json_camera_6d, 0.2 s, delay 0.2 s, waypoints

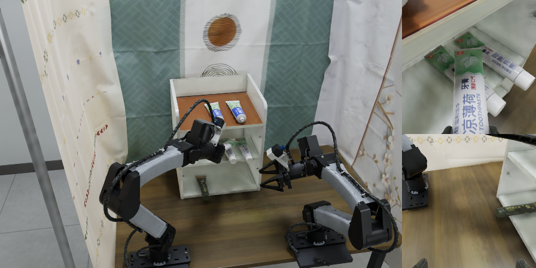R 212 150 1326, -93 25 25, 8 -54 84, 71. L 65 53 1385, 46 0 89, 84 33 -44, 28. Camera 1061, -1 -83 -55
{"right": {"position": [0.212, 0.150, 1.326], "rotation": [-0.347, -0.803, -0.484, 0.080, -0.539, 0.838], "gripper": 0.071}, "left": {"position": [0.065, 0.053, 1.385], "rotation": [0.288, -0.945, -0.154, 0.839, 0.327, -0.435], "gripper": 0.028}}

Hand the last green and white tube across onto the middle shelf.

{"right": {"position": [0.216, 0.144, 1.324], "rotation": [-0.382, -0.797, -0.469, 0.093, -0.538, 0.838], "gripper": 0.070}, "left": {"position": [0.046, 0.037, 1.394], "rotation": [0.076, -0.970, -0.230, 0.983, 0.111, -0.146], "gripper": 0.000}}
